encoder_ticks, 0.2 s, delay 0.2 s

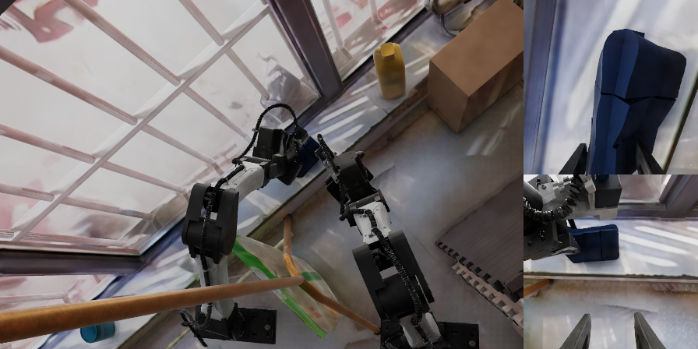R joints 24 113 51 9 -12 -15, 386 -18 129, 46 44 -77, 69 -73 0, 40. L joints -11 135 73 -12 7 23, 425 125 28, 23 -17 -96, -57 -82 0, 44. Camera 154 -202 1429, 16 28 -95, 4 -96 -28
2321,3334,2633,2155,1910,1877,40,1923,3582,2875,1906,2126,2306,44

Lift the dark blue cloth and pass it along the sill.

2321,3334,2633,2155,1910,1877,40,1922,3539,2881,1858,2126,2304,60
